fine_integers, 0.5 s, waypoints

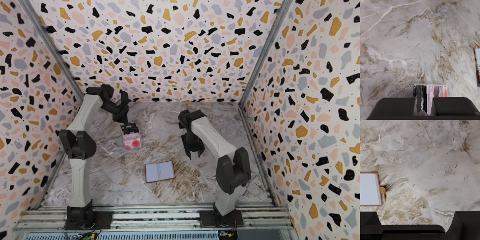R 246 -187 137, 0 -6 -100, 21 -98 6, 40. L 460 191 141, 7 -64 -77, -95 -27 13, 0. Camera -123 -90 870, 64 -3 -77, -2 -100 2
24605,-18658,13731,30642,3249,-42,4018,46023,19075,14099,20766,-14954,6229,0

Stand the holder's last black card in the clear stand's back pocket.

24557,-18861,13830,30643,3259,-46,4016,45861,18962,12455,20722,-14712,5835,0
